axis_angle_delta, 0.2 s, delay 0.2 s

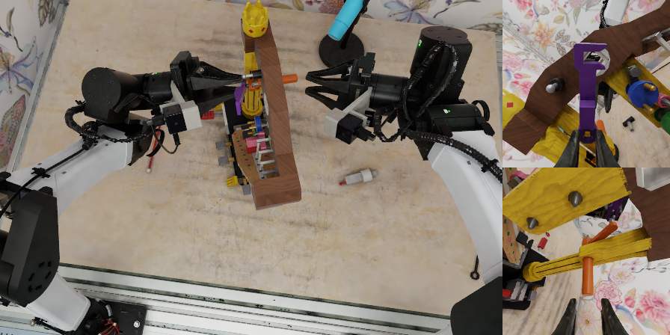R 448 -61 246, 14 97 -22, 45 13 89, 23. L 411 58 281, 13 -98 15, -61 -19 -77, 15. Camera 159 1 764, 25 4 -97, 13 -99 -1

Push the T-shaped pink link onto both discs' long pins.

right position: 0.0 0.0 0.0; rotation: -0.37 -0.82 -0.44 0.1; gripper: 2.3
left position: 0.1 -0.7 -0.2; rotation: 0.29 0.88 -0.36 0.3; gripper: 0.0
